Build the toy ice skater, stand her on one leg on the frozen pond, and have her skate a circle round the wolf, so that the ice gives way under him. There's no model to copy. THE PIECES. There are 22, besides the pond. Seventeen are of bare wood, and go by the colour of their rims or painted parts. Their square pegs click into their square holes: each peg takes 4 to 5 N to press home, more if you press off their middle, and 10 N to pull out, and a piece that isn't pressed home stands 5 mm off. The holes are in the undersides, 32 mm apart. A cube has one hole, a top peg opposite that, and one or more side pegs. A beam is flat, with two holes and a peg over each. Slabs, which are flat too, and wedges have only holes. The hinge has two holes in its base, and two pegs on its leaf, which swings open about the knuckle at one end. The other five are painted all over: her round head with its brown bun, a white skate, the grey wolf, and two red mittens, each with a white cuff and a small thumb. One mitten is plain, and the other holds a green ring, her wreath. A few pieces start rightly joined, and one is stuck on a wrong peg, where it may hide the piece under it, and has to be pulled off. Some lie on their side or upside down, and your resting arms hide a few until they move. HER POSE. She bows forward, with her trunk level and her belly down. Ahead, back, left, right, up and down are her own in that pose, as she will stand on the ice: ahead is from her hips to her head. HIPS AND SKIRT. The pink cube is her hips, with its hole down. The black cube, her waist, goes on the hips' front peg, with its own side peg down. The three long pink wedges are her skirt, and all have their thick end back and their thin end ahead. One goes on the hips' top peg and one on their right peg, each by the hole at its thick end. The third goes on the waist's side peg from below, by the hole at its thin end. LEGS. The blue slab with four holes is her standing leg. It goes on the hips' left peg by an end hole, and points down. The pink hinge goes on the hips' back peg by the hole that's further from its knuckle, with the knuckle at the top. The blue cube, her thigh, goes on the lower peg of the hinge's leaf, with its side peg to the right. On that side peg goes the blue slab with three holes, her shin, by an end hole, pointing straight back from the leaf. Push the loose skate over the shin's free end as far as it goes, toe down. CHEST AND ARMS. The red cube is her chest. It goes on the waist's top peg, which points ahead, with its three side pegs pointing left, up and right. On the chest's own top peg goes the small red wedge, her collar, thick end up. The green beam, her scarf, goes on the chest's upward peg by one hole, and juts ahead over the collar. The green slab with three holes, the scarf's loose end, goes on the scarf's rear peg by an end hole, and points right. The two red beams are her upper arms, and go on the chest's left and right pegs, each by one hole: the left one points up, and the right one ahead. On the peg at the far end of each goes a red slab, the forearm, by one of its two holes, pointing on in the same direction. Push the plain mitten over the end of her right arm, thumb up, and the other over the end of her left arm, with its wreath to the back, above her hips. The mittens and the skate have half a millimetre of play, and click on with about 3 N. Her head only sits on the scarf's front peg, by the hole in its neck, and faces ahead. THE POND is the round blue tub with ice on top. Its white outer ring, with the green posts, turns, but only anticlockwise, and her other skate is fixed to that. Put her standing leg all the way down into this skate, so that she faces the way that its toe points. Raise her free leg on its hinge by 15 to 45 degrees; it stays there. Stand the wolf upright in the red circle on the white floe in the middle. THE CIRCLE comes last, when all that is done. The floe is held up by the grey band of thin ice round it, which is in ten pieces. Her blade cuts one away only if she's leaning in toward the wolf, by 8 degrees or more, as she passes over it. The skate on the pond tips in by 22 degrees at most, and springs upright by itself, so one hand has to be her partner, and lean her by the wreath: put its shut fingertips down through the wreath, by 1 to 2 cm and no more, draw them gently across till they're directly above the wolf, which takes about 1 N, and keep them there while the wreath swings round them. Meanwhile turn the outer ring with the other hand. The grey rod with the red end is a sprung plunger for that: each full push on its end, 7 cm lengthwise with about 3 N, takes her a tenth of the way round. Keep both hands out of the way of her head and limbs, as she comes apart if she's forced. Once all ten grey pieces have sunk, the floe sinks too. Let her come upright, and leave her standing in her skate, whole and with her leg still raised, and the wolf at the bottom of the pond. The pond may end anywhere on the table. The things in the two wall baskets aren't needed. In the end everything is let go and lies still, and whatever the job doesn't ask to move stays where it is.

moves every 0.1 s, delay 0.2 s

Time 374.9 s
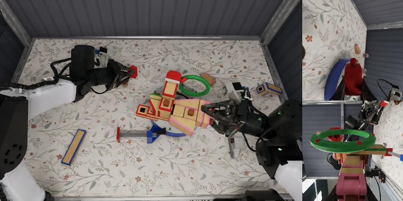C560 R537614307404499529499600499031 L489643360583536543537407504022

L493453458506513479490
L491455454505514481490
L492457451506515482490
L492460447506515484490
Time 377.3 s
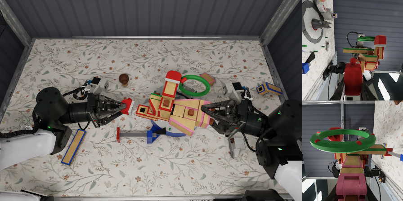C560 R537614307404499529499600499031 L488628317599500512499400503022

L500492494503501499490
L500492493503501499490
L500492493503501499490
L500492493503501499490
L500492493503501499490
L500492493503501499490
L500493494503501499490
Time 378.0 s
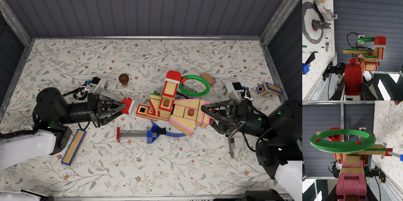C560 R537614307404499529499600499031 L488627316599500513499400503022

L500495496
L500498498
hold
hold
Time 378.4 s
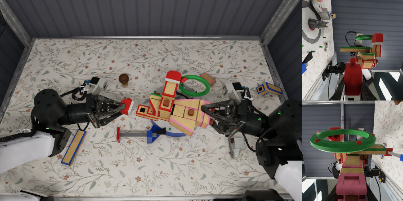C560 R537614307404499529499600499031 L488626315599499512498400500022

L502499498
L505499498500502500490
L506498497
L506498499
L504498501
L502498502
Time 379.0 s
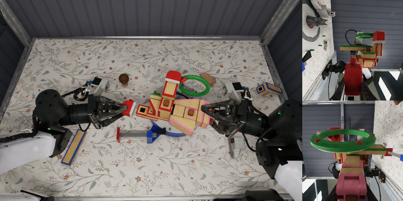C560 R537614307404499529499600499031 L490626314599498510498400500022

L501498503
L500498503
L500498502
L500498502
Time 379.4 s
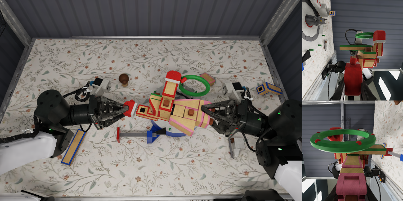C560 R537614307404499529499600499031 L490625314599498510498400500022

L500498502
L500498502
L500498502
L500499502
L501499502
L501499502
L500499502
L500499502
L500499502
L500499502
L500499502
L500499502
L500499502
L500498502
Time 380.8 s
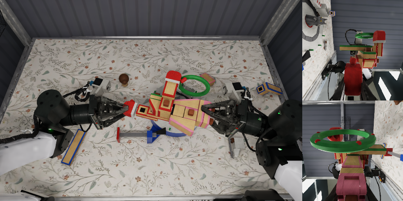C560 R537614307404499529499600499031 L490626314599499511499400501022

L501498502
L501498502
L500498502
L500498502
L500498502
L500498502
L500498502
L501498502
L501498501
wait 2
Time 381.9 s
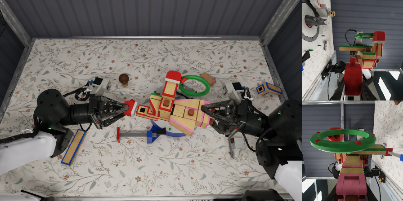C560 R537614307404499529499600499031 L490625314599498511498400500022

hold
hold
L501500501500501500490
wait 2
L501502500
L501503500
L502503499
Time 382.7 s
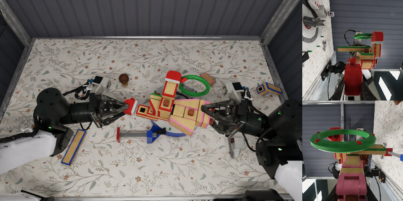C560 R537614307404499529499600499031 L490624315599498511498400499022

L504503499
L506503498
L507503497
L506503498499501500490
L505503496
L505503496
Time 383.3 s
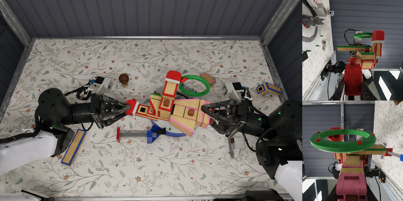C560 R537614308404499529499600499031 L491624314599498510498400500022

L506503495
L506503497
L506503498499501500490
L506503498
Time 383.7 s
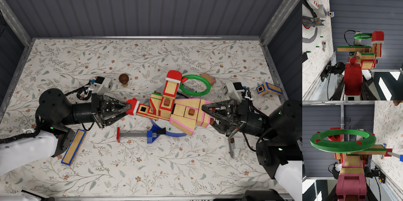C560 R537614308404499529499600499031 L492624315599498511498400500022

L506503497
L506503496
L506503496
L506503495
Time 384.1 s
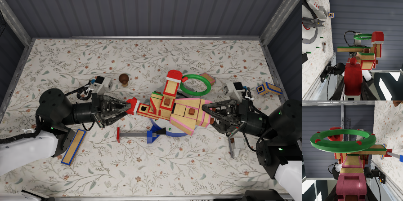C560 R538614308405499530499600499031 L492624315599498512498400500022

L506503495
L506503495
L506503495
R498498498501499500490 L504505494498504501490
R497497497502498500490 L502507492497505501490
R497495496502497500490 L502508492496505501490
R496493494503496500490 L502509493496505501490
R495496491501494500490 L502506496497503501490
R494499487499492500490 L501503499499502500490
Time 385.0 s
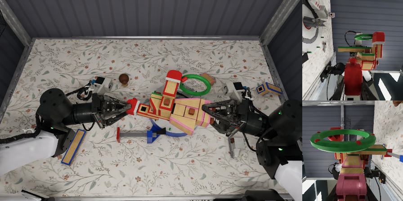C560 R537614308405499530499600499031 L492625315599499512499400501022

R496497492501495500490 L502505497498502500490
R498494496503497500490 L502507494497504501490
R500493502504501500490 L503507491497506501490
R502492507505504500490 L503508487497508501490
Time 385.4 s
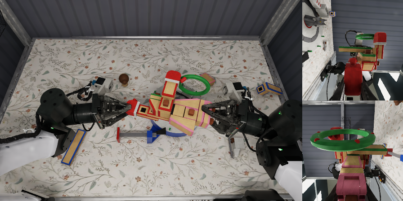C560 R537614307404499529499600499031 L492625315599499511499400502022

R500493503504501500490 L503507491497505501490
R498494498503498500490 L502506494498504501490
R497494496503497500490 L502506496498503501490
R499497499502499500490 L502503496499503500490
R500499501500500500490 L501500496501503500490
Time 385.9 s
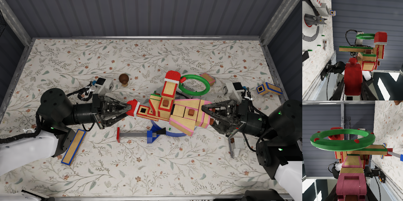C560 R537614307404499529499600499031 L492626314599499511499400503022

R500501502499501500490 L501498496503503499490
R501501502 L502498498502501499490
R501501502 L502498500
R501501502 L503498500
R501501502 L503498499
L502498499
L503498499
L503498499
L503498499
L503498499
L502499499
L502499499
L502499498
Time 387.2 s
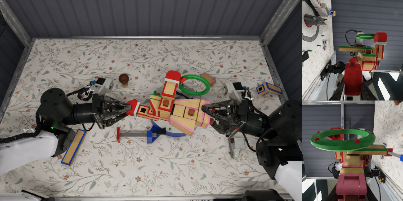C560 R537614308404499529499600499031 L492625315599499511499400502022

L502499498
L502499498
L502499498
L502499498
L502499498
L502499498
L502499498
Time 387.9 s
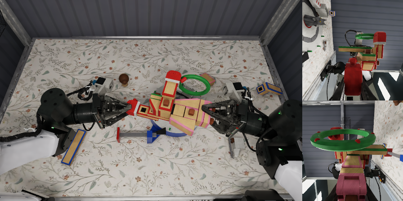C560 R537614308404499529499600499031 L492625315599499511499400502022

L502499498
R499498500501500500490 L502501495500502500490
R499496501503500500490 L502503491499504501490
R499494502504501500490 L502505490498505501490
R499491502505501500490 L503507488496506501490
R497493497504498500490 L502506492497504501490
R495495491502494500490 L501505496498502501490
R498493497504498500490 L502505492498504501490
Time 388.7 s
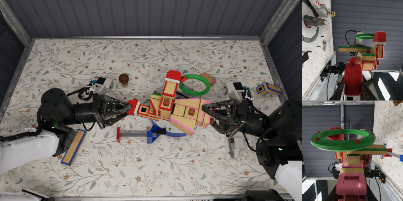C560 R537614308404500529499600499031 L492626315599499511499400502022

R500492503505502500490 L502506488497506501490
R502492507505505500490 L503505486498507501490
R503493511505507500490 L503503483499509501490
R501493506505504500490 L503505486498507501490
R500492502505501500490 L502506488497506501490
R499492502505501500490 L502506489497505501490
R499494501503500500490 L502504490498505501490
R499496500502500500490 L501501492500504501490
R499499500501500500490 L501499494501503500490
R499500499500499500490 L501498494
L501498496502501500490
L502498498501500500490
L502498498
L502498497
L502498497
L502498496
L502498496
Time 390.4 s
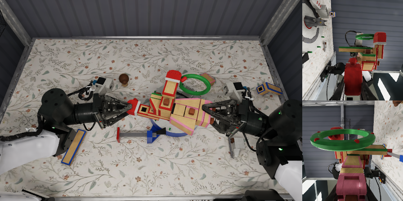C560 R538614308405500530499600499031 L492626315599499512498400502022

L501498496
L501498496
L502498496
L500499497
L499500498501502499490
L499501499501503498490
L498502500500503498490
R499500498 L496502500500503498490
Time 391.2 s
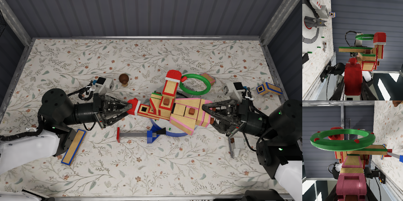C560 R538615308405500530499600499031 L493626316599498512498400502022

R499499497 L495501500500503498490
R499499497 L493500501
R499499497 L492501501
R499498497 L491501501
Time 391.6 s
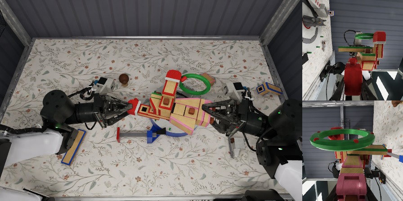C560 R538615308405500530499600498031 L493626316599496509495400502022

R499498497 L490503501
R499498498 L490503502
R499498498 L489504503
R499498499 L490504504
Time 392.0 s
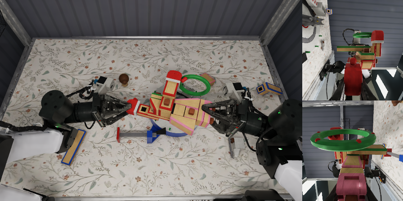C560 R537615308405500530499600498031 L492626315600495507495400501022

R500498499 L491505504498498501490
R500498499 L493505504497497501490
R500498499 L493505505497497501490
R500498499 L493505504497497501490
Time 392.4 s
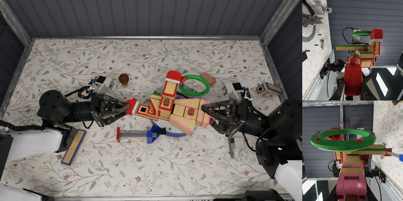C560 R537615308404500529499600497031 L491625315600495505495400500022

R500498499 L493505504497497501490
R500498499 L493505504497497501490
R500498499 L493505504497497501490
R500498499 L493505504497497501490
R500498499 L494505504497498501490
R500498499 L496505502
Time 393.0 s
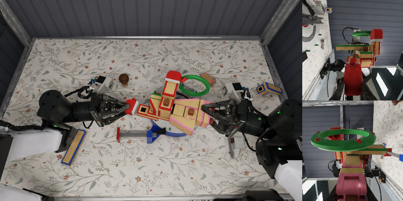C560 R537615308404500529499600497031 L490625316600495507495400500022

R500498499 L498504500
R500498499 L499504499
R500498499 L499503499
R500498499 L499503499
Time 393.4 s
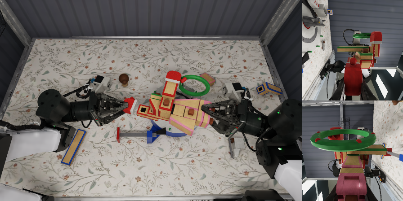C560 R537615308404500529499600497031 L490626316600495508495400501022

L499503499
L499502499
L499502499
L499502499
L499502499
L499502499
L499502499
L499502499
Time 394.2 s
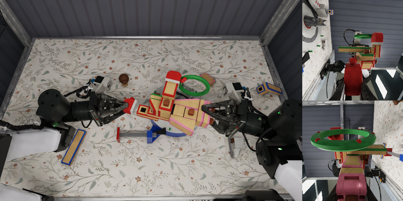C560 R537615308404500529499600498031 L490626316600495508495400502022

L499502499
L500501499
hold
L500502499
L500501498
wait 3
L501501498
L502501497
L502501496
L503500495501499500490
L503499495
L504498496
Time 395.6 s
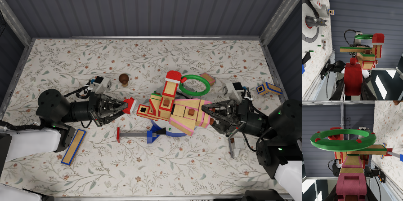C560 R537615308404500529499600499031 L489627316600496508496400503022

L504498498
L504499498
L503499499
L502499499
